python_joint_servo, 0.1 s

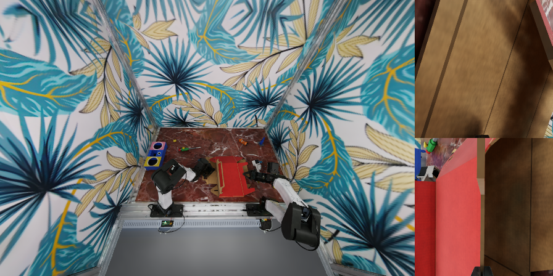R joints -14 58 23 -33 -55 8, 205 -214 98, 39 75 -54, 1 -59 -81, 2. L joints -43 104 36 29 13 -80, 275 -4 17, 38 -67 -64, 33 -54 77, 0. Camera -105 62 890, 63 -2 -78, -1 -100 2
right.servo_j([-0.251, 1.013, 0.395, -0.581, -0.964, 0.139])
right.gripper.move(0.002)
left.servo_j([-0.743, 1.820, 0.622, 0.505, 0.234, -1.395])
left.gripper.move(0.000)

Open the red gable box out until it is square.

right.servo_j([-0.247, 1.008, 0.392, -0.579, -0.960, 0.138])
right.gripper.move(0.000)
left.servo_j([-0.754, 1.874, 0.612, 0.581, 0.212, -1.407])
